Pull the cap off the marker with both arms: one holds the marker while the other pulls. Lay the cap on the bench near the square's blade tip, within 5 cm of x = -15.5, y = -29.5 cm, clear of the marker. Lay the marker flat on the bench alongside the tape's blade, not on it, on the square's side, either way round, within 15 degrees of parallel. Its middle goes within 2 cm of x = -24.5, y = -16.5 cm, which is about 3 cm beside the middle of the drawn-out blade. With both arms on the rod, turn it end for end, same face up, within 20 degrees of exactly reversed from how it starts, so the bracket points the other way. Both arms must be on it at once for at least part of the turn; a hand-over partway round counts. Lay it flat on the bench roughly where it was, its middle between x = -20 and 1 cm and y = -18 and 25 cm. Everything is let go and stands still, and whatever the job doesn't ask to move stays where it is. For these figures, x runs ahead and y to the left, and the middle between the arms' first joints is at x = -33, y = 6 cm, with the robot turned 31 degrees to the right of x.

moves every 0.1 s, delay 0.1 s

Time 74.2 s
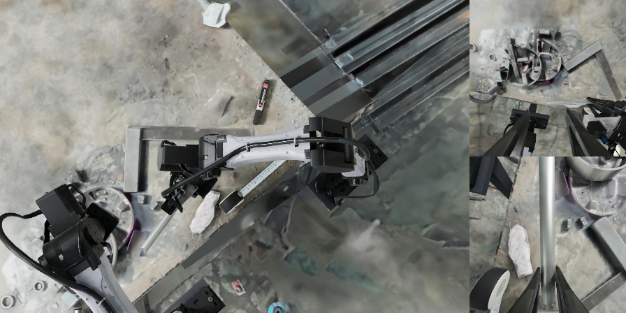C580 R471783275468590469423495564020 L428744255486598511553498585051

R506481509497530502490 L519516530499474489500
R504483509497530502490 L521516531500475488500
R503485509497530502490 L523518532500475487500
R503487509497529502490 L524518532501476486500
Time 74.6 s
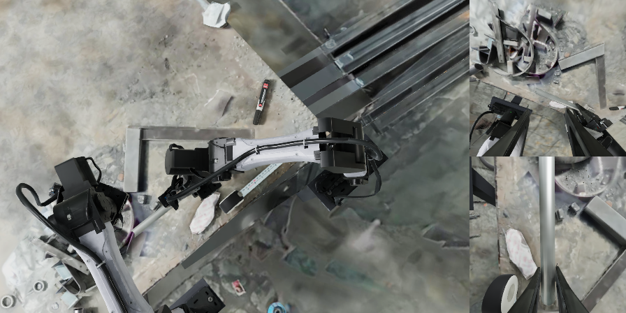C580 R472784276464590477443498582020 L434751264496600504531497595051

R502483508498522503490 L518511523501482490500
R502480510499522505490 L518512524501483490500
R502477510499523506490 L518514527502483490500
R502476509499520506490 L515513525502486491500
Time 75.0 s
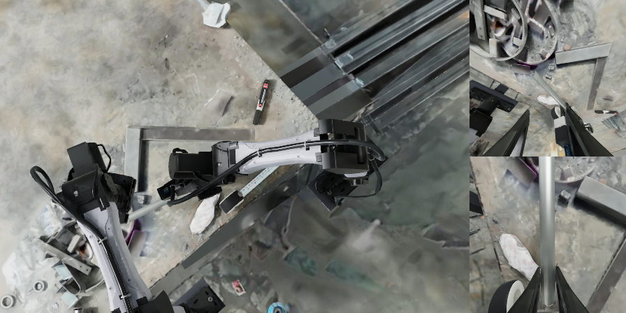C580 R474786278463591483461501592020 L440758269506600501514498599051

R501476509500519506490 L515514522500487491500
R501478509500518507490 L513514519500488492500
R501478509500517507490 L513515519500490493500
R501478509500516507490 L512513516500491493500
